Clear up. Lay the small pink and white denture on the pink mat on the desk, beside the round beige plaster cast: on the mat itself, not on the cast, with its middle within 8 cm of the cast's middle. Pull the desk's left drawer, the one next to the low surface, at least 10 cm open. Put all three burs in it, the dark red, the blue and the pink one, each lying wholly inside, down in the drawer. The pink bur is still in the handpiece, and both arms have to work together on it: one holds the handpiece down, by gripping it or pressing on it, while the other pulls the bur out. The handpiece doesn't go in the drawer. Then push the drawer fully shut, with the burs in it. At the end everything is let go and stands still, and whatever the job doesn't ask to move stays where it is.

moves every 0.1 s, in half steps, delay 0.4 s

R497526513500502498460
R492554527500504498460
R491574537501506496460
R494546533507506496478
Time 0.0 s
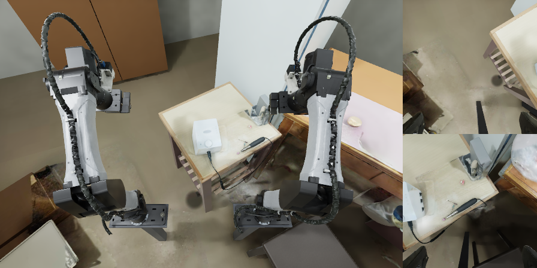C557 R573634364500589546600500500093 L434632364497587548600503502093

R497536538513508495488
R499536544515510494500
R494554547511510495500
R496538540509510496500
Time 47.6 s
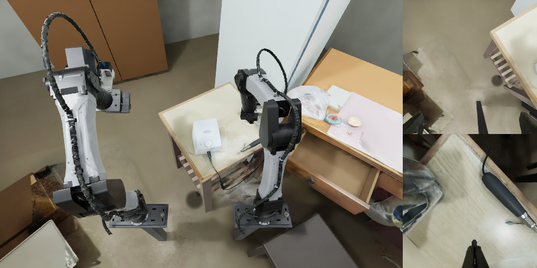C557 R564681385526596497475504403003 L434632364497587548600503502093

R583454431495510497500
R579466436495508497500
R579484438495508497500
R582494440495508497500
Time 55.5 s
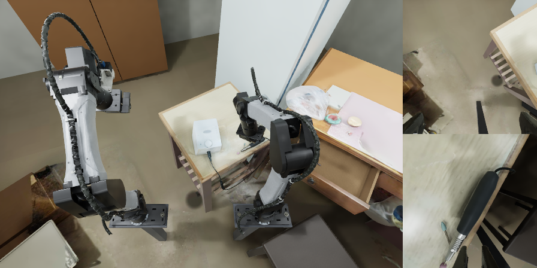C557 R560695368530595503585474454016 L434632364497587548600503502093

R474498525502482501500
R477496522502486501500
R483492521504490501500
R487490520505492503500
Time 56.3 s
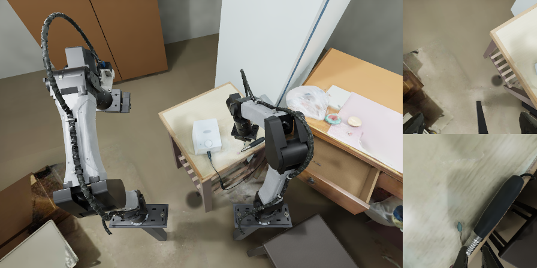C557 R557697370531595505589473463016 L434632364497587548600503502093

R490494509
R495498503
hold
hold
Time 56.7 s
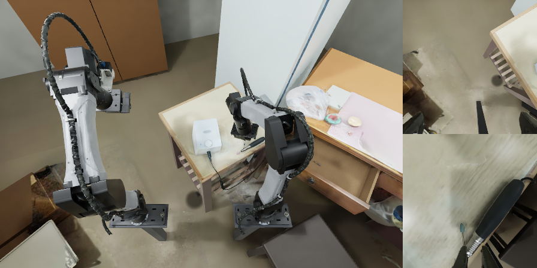C557 R556696372531595507590474464016 L434632364497587548600503502093

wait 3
R501510498495500505500
R500518498490502509500
R497524497488502511500
R497524497487502514500
R494522493487502514500
R493518496489500513500
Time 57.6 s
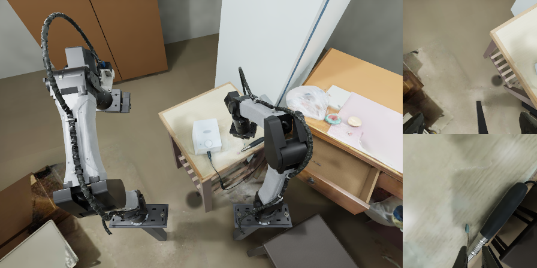C557 R555696372530595507590474465016 L434632364497587548600503502093

R492518494489500513500
R494516491489500513500
R494512493492502510500
R494508493494500508500
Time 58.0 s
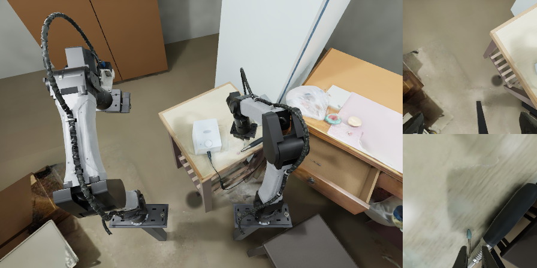C557 R555700373526596501591476466016 L434632364497587548600503502093

R494504493496500507500
R497502495495500505500
R497502495497500505500
R497502495497502505500
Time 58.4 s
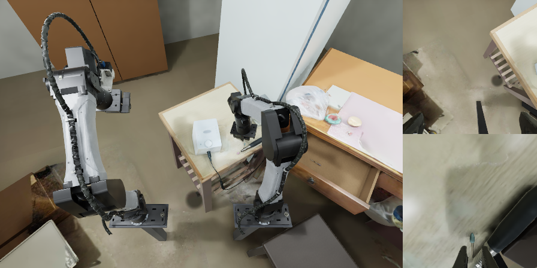C557 R555701372524597499591477466016 L434632364497587548600503502093

R498502492
R500502492
R500502494
R500500494
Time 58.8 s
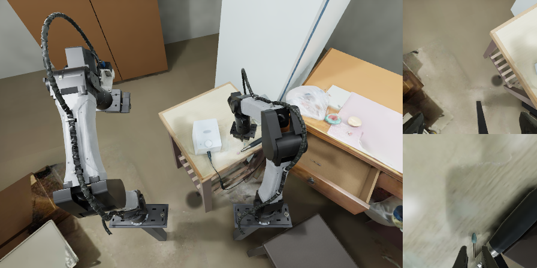C557 R554702373522597498592478467016 L434632364497587548600503502093

R500500494
R501500496
R501500496
hold
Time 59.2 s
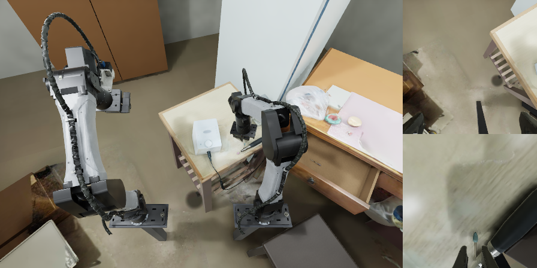C557 R554702372521598498592480466016 L434632364497587548600503502093

hold
R501510498
R503516495
R503520497
R501522504
R501516510
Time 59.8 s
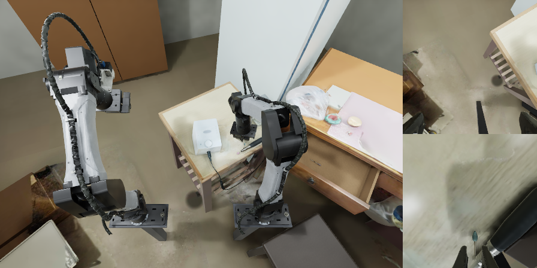C557 R554702372521598497592480466016 L434632364497587548600503502093

R501518510
R502522508
R501524506
R501520506
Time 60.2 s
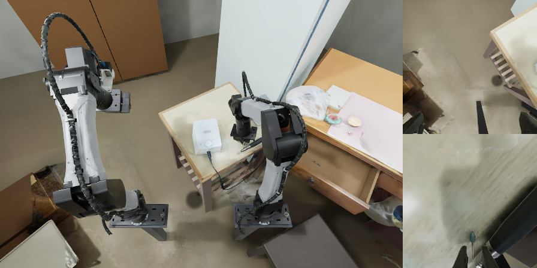C557 R555704370521598495592479467016 L434632364497587548600503502093

R502514508
R500510508
R500508508
R500508506502498500495
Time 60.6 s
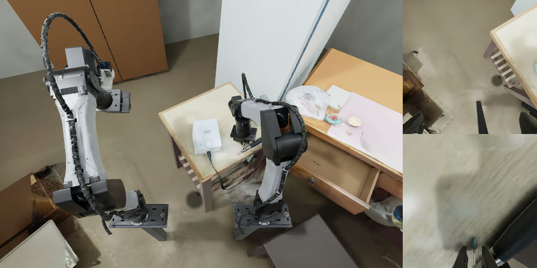C557 R555706370521598496592479466016 L434632364497587548600503502093

R501508506500498500495
R501508506500498500495
R501508504500500500495
R503506503500500500495
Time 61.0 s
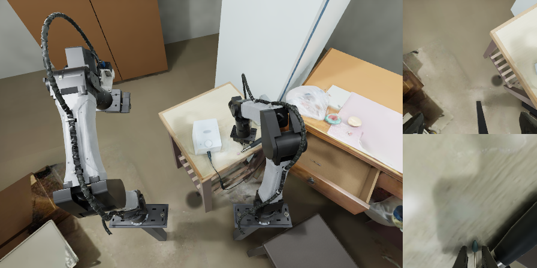C557 R555706370521598496592479466015 L434632364497587548600503502093

R502506501500500498495
R502506501500500498495
R502506501
R502506501
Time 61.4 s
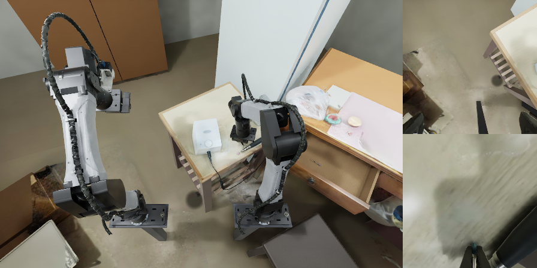C557 R554706371520598497592480467005 L434632364497587548600503502093

R502506501500500498507
R502504501
R502504501
R502506501
R502506501
R502506501
R502504501
R502506501
R502504501
R502504501
R502506501
R502506501
R502504501
R502504501
R498502507
R493500514
R489496519
R483494523
R482482525
R480472526
R483446521507502502500
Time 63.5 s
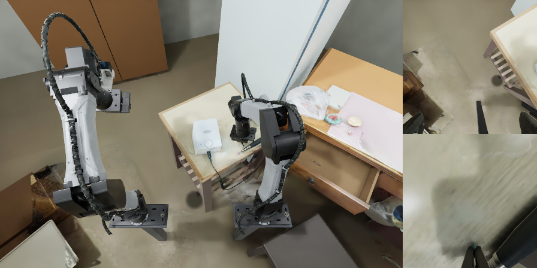C557 R554706371521598495592479467004 L434632364497587548600503502093

R486418510
R490426501
R490440494
R492456492
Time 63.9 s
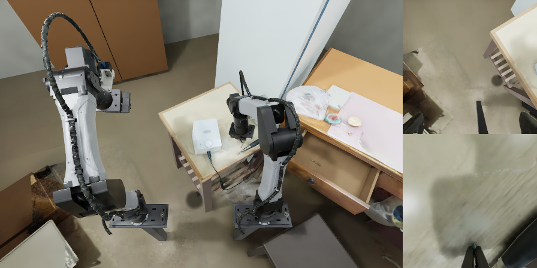C557 R553706375521598495592478468004 L434632364497587548600503502093

R492462494
R491462498
R490462501507502502500
R490466502507502502500
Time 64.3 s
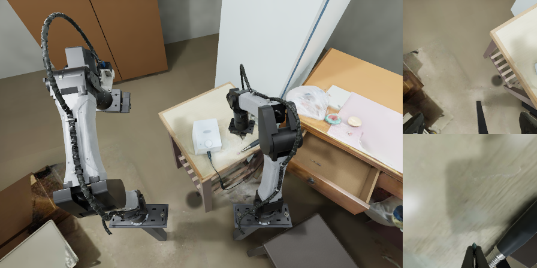C557 R553701376521598495592478468004 L434632364497587548600503502093

R492476502
R496492499
hold
hold
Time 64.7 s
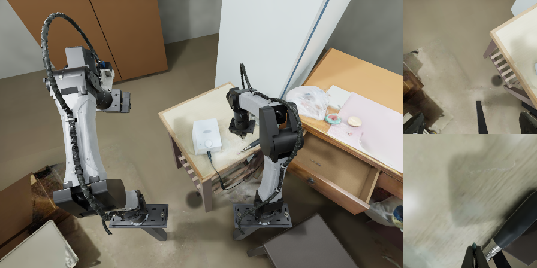C557 R552698375521598495592478467004 L434632364497587548600503502093

hold
hold
hold
hold
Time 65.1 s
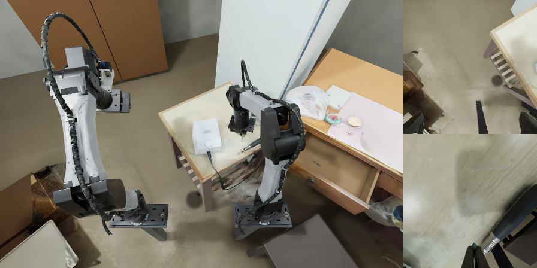C557 R552696376521598497592479466004 L434632364497587548600503502093

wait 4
R531474484497488503500
R563446465495476505500
R591422444494464508500
R605408427494458508500
R590426423492456508500
R572448426487454507500
R560464429486456508500
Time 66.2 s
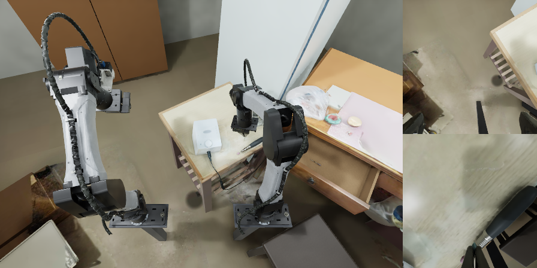C557 R558690373518598498594482471004 L434632364497587548600503502093

R538480447487466505500
R542482448489468507500
R548482444491468506500
R560478437492466508500
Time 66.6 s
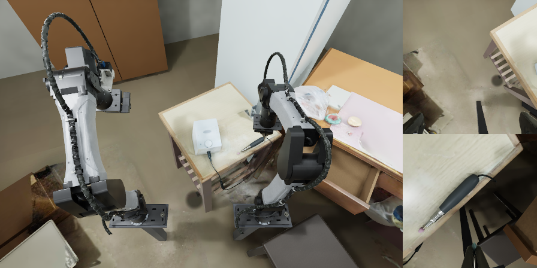C557 R571679365515599502598485484004 L434632364497587548600503502093

R545482449495472505500
R544488454495468505500
R550496454494466508500
R567496448494464510500
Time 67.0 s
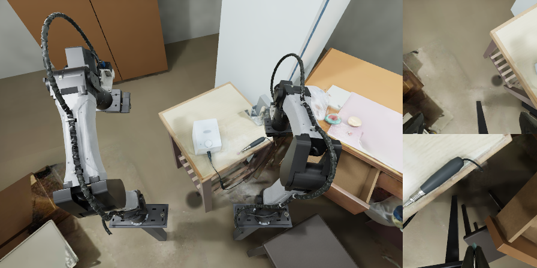C557 R580675359513599500599487497004 L434632364497587548600503502093

R547498459496470507500
R545500466498466507500
R550504469498464509500
R569508464498464509500
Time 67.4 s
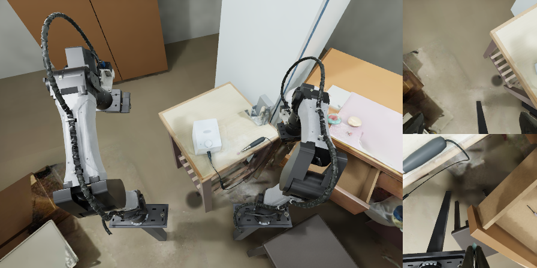C557 R589672352511599500599489507004 L434632364497587548600503502093

R551506474500470506500
R552512487500466508500
R560514493504464507500
R579518488504464507500
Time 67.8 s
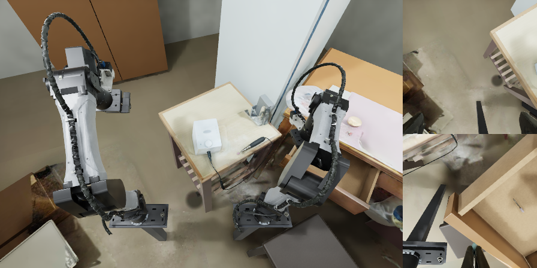C557 R599672346509600500598492517004 L434632364497587548600503502093

R560514493505470505500
R557520498505468505500
R561528497507466504500
R574540491506466507500
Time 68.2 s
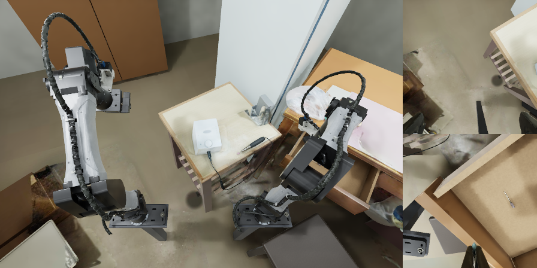C557 R611675340504600498595496529004 L434632364497587548600503502093

R558532493505472505500
R549540500507470502500
R544548501509468502500
R545560499507470504500
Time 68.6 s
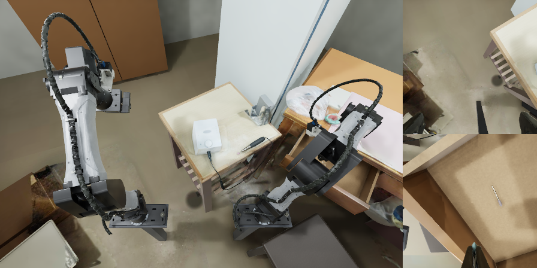C557 R620679337501600499591499540004 L434632364497587548600503502093

R536568495506474507500
R520564497504476507500
R510554499506478507500
R504540501505484505500
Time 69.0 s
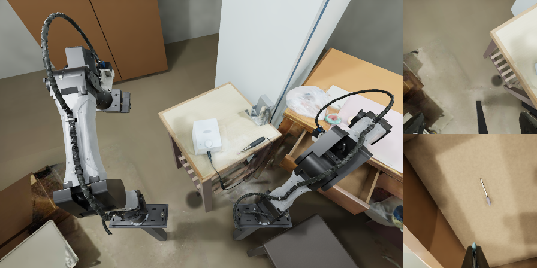C557 R627684337501600501587499550004 L434632364497587548600503502093

R502536500505486505500
R498534499503488505500
R498534499502490508500
R495534497502492508500
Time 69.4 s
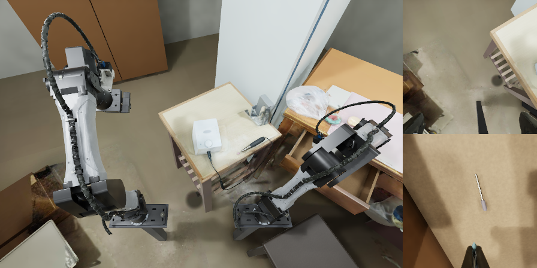C557 R631692336499600501581500558004 L434632364497587548600503502093

R495534495502492508500
R494534493502492508500
R492532494502494508500
R493526496501496506500
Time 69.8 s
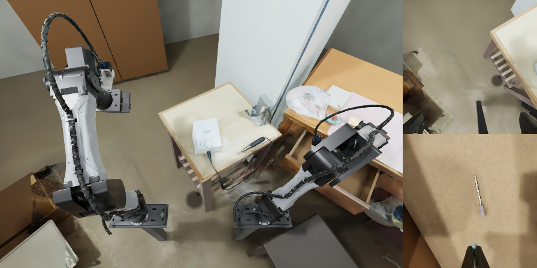C557 R632695336499600502578499562004 L434632364497587548600503502093

R491520496501496506500
R493516496501498506500
R490514494502498508500
R488514495500498508514
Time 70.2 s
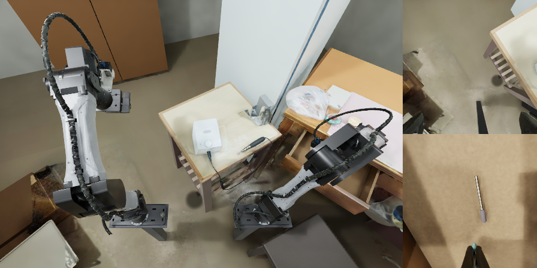C557 R633698336499600503577499564004 L434632364497587548600503502093

R488514495500498508512
R490514494500498506507
R493510496
R495504497
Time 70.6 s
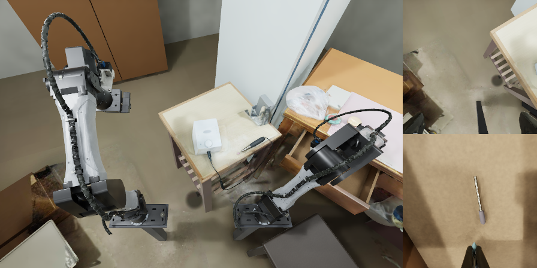C557 R633698337499600503577499564006 L434632364497587548600503502093

hold
hold
hold
hold
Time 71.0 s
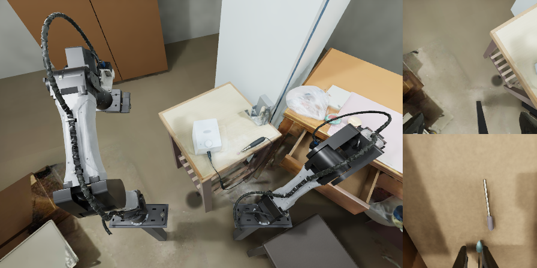C557 R632700336496600503576501565016 L434632364497587548600503502093

hold
R496478501500510500500 L528508497500506500460
R495454503500520502500 L559516495500512502460
R491434506500530502500 L580522492500516502460
R494432508502528500500 L564514492504510501465
R485426512502532500500 L556510494506506500474
